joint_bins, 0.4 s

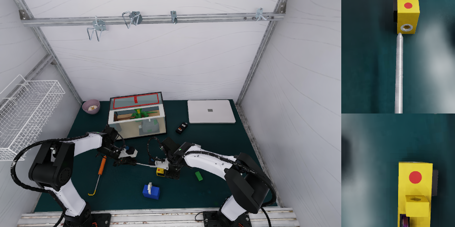R joints 46 90 55 -40 -13 -33, 192 -51 60, 2 34 -94, 98 -18 -4, 29. L joints -11 103 56 -45 50 90, 255 126 55, -16 -75 -64, -98 21 0, 16. Camera -129 -75 856, 67 0 -74, -2 -100 -2

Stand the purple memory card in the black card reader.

128 129 129 127 128 128 76 128 128 128 128 128 128 0
